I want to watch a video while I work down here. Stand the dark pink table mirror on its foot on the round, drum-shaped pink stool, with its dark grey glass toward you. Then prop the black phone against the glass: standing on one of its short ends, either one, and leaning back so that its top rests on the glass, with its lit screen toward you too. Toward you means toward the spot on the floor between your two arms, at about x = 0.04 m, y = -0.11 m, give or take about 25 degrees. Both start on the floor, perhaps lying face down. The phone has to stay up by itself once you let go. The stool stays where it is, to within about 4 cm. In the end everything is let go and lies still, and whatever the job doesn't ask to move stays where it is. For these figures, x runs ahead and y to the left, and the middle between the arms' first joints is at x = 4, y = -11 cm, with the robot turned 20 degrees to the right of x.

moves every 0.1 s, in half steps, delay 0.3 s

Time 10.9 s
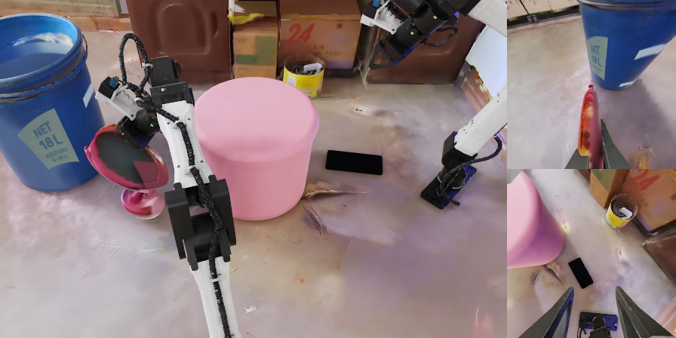C547 R577640472461584539562493578057 L424653417419555520528506596010

R509470505511500506500 L505350463541492516492
R509470505511500506500 L503358467541492516492
R507460491517492508500 L508336460549490517492
R507460491517492508500 L508338460549490517492
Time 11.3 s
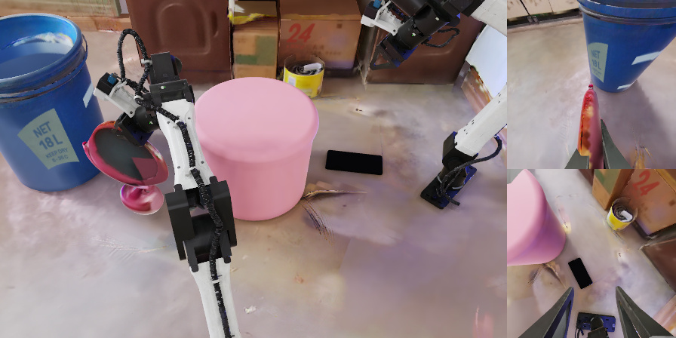C547 R577639471460583539560491580057 L424649416418554522528504596010

R507462495516494510500 L506340461547490517492
R511466506511500508500 L507348463545490516492
R509470507511502508500 L505358467541492516492
R505460495517494508500 L510334460551490517492
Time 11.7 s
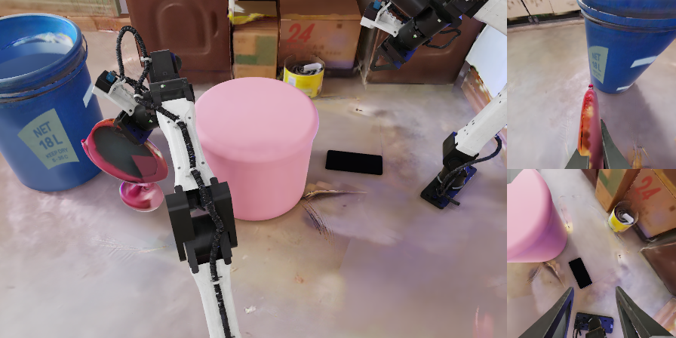C547 R576638468458582540556489582057 L425647416418553523527501596010

R505462495515494508500 L510338460549490517492
R506466497513496508500 L508346460547490517492
R507464491515492508500 L514336455549490517492
R505470491513492506500 L510356462543492516492
